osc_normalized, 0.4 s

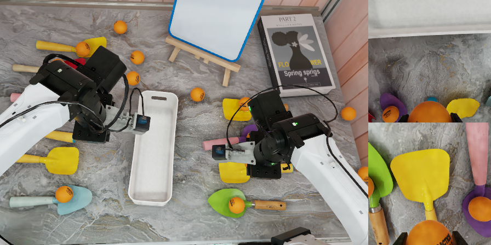R 210 -243 96, 7 1 -100, 100 -7 7, 39. L 283 110 142, 11 -8 -99, -98 13 -12, 38. Camera -4 0 856, 38 -10 -92, -4 -100 9

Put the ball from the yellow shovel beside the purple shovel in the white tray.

[0.003, 0.001, -0.001, 0.003, -0.004, 0.001, 0.25, 0.213, -0.542, 0.044, -0.047, -0.032, -0.026, 0.25]
